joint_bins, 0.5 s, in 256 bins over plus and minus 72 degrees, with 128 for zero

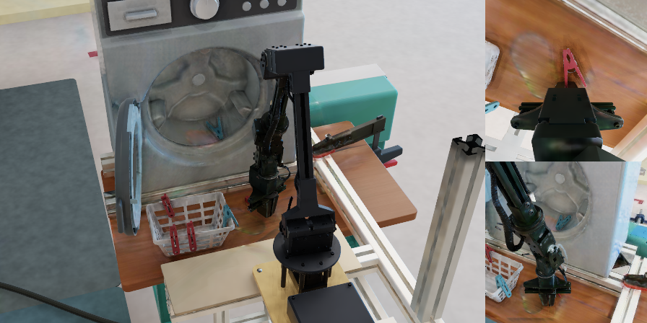R joints -5 25 43 3 20 -36, 246 -19 22, 2 2 -100, 47 -88 -1, 2. Camera -645 296 915, 74 -22 -63, -29 -96 0

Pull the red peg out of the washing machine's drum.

128 131 128 128 126 128 67
